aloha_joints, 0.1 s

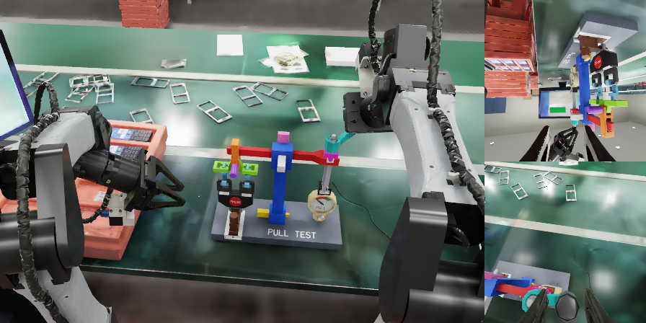R joints -3 80 82 -45 -10 -9, 393 -190 296, 73 14 -67, 18 -98 0, 38. L joints 14 84 63 -67 55 -91, 273 128 190, 22 -79 -57, 97 26 2, 36. Camera -262 -45 730, 76 8 -64, 10 -99 0
[0.248, 1.465, 1.094, -1.174, 0.964, -1.584, 0.38, -0.048, 1.392, 1.432, -0.781, -0.169, -0.152, 0.41]

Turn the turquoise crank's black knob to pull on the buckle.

[0.248, 1.465, 1.094, -1.174, 0.964, -1.584, 0.39, -0.048, 1.392, 1.431, -0.781, -0.167, -0.150, 0.00]
